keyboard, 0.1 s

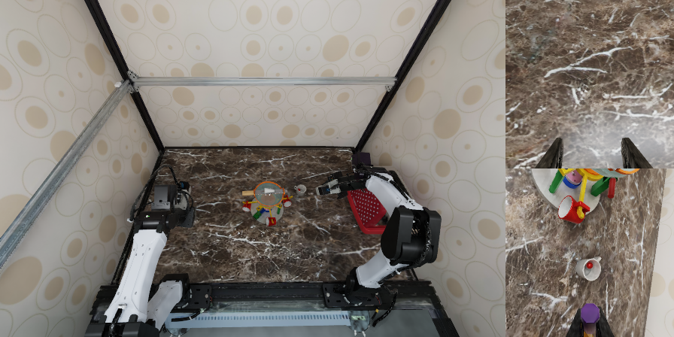R 301 733 498, -59 74 33, -25 -56 79, 12. L -235 711 361, 7 85 53, 99 0 -12, 50. Camera 885, 1 77 63, 100 -1 0

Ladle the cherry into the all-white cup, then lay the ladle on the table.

R> d2 f4 k2 l3 x7
